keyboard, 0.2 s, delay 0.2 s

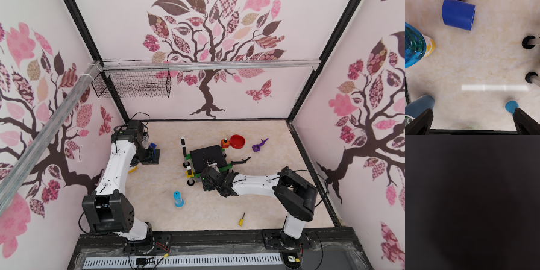R 47 838 404, -17 79 59, 96 0 28, 88. L -267 693 419, -2 98 20, 100 1 3, 94. Camera 888, -1 77 64, 100 1 0

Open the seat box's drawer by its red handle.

R> d1 r7 s12 i1 j1 x29
